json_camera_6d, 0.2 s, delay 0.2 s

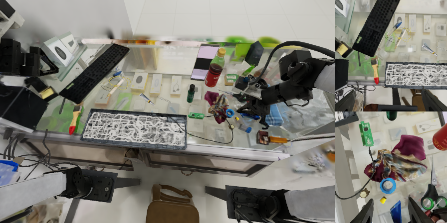R 284 -24 529, -44 23 87, 36 -84 41, 48. L -337 -109 347, 6 -2 100, 100 6 -6, 92. Camera 555, -4 -45 -89
{"right": {"position": [0.284, -0.024, 0.529], "rotation": [-0.823, -0.493, -0.282, 0.362, -0.838, 0.408], "gripper": 0.048}, "left": {"position": [-0.337, -0.109, 0.347], "rotation": [0.055, -0.998, -0.028, 0.997, 0.057, -0.056], "gripper": 0.092}}

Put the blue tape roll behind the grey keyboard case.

{"right": {"position": [0.279, -0.016, 0.531], "rotation": [-0.814, -0.500, -0.297, 0.356, -0.832, 0.425], "gripper": 0.049}, "left": {"position": [-0.337, -0.109, 0.347], "rotation": [0.055, -0.998, -0.029, 0.997, 0.057, -0.056], "gripper": 0.092}}
